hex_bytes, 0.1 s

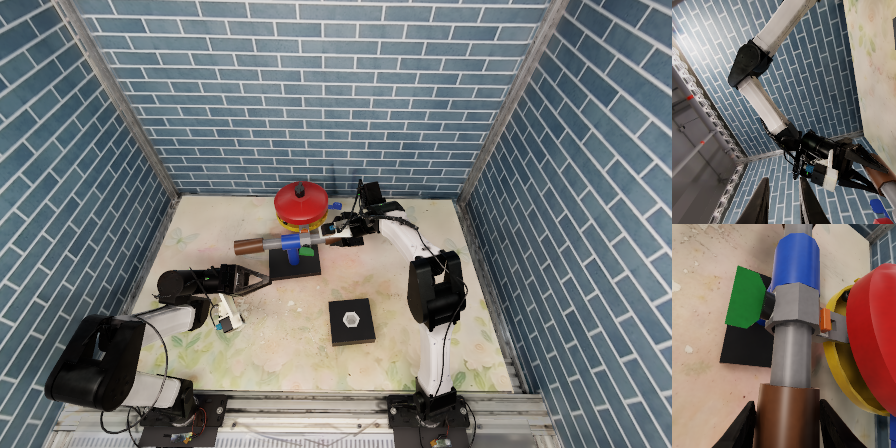R 1 752 552, -71 68 16, -21 -44 87, 45. L -158 641 340, 100 -8 -2, 8 94 33, 20. Camera 899, 1 78 63, 100 -2 0

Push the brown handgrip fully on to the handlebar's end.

820804814800800800FFB800800800800800800C89
